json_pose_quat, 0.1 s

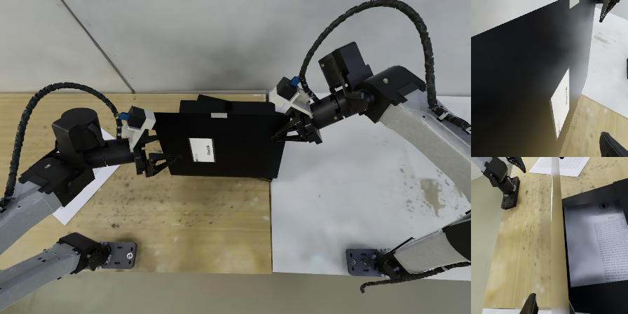R 285 -78 243, -20 81 -55, 93 -1 -36, 20. L 264 170 217, 30 -88 -37, -88 -40 24, 78. Camera 57 3 737, 33 2 -95, 2 -100 -2
{"right": {"position": [0.285, -0.078, 0.243], "rotation": [0.430, -0.681, -0.557, -0.203], "gripper": 0.020}, "left": {"position": [0.264, 0.170, 0.217], "rotation": [0.383, 0.730, -0.388, 0.412], "gripper": 0.078}}

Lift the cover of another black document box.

{"right": {"position": [0.295, -0.078, 0.244], "rotation": [0.433, -0.674, -0.560, -0.211], "gripper": 0.000}, "left": {"position": [0.265, 0.169, 0.223], "rotation": [0.384, 0.724, -0.393, 0.417], "gripper": 0.077}}
